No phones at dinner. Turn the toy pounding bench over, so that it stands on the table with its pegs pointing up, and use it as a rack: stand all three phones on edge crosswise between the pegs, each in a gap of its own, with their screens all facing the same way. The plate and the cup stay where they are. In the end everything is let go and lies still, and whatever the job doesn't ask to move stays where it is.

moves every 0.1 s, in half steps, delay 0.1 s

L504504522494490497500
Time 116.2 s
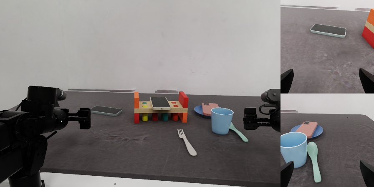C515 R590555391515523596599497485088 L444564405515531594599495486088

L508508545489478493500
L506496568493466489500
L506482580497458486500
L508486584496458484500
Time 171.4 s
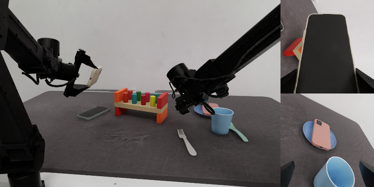C515 R556551420545534582583450475087 L455537438556529577538408507075

R524492500505502510500 L558496498502526478490
R506500497 L570498501504530474490
R504498498 L582508498501532470490
R504498498 L582508498501532472490
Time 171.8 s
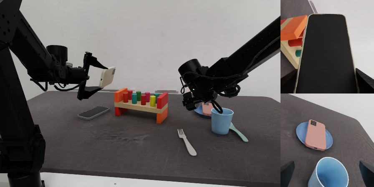C515 R560550420545535583585456472087 L468538439573518566522403501075

R504498498 L558502496502522480490
R504498498 L552506495502518484490
L550514497500518484490
L550520497499518486490
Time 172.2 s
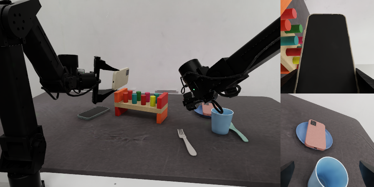C515 R561550420545534583586456472087 L478540440581509558512401499075

L532508495499512490490
L528504495501510492490
L526506496501510492490
L528510495499510494490
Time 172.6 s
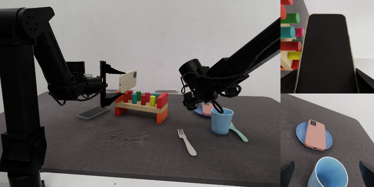C515 R561550420545534583586456472087 L483543440585504552505400500075

L524506496499510494490
L520506498502508496490
L518506496502508496490
L518506496500508496490
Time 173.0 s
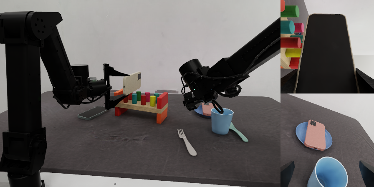C515 R561550420545534583586456472087 L487545440587501549501400500075

L520506496500508496490
L516506496500506496490
L510504495
L506500495
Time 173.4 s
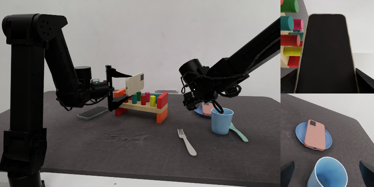C515 R561550420545534583585456472087 L489545440588499547499400500075

L504502496
L504502496
L504502498
L504502498
L502502498
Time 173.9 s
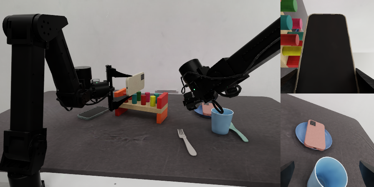C515 R561550420545534583585456472087 L490545440589499546498400500075

hold
hold
hold
L505510514
L508518525500498502490
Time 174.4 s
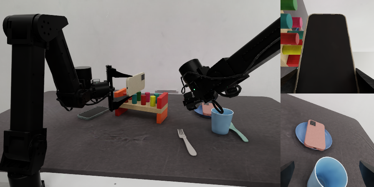C515 R561550420545534583585456472087 L490546440589499546499400500075

L511528529502496502490
L509534529
L504522520
L503518514
